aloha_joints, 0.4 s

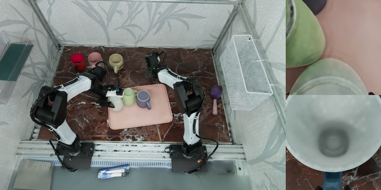R joints 26 119 82 -17 16 20, 486 -117 72, 62 0 -79, 2 -100 1, 21. L joints -19 98 61 -44 30 73, 271 114 75, -8 -52 -85, -99 11 2, 78. Camera -163 -46 989, 46 -1 -89, 2 -100 2
[-0.330, 1.719, 1.067, -0.774, 0.522, 1.273, 0.82, 0.454, 2.077, 1.440, -0.298, 0.276, 0.343, 0.22]

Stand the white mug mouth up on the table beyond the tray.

[-0.333, 1.731, 1.064, -0.751, 0.518, 1.257, 0.37, 0.451, 2.068, 1.438, -0.303, 0.273, 0.341, 0.48]
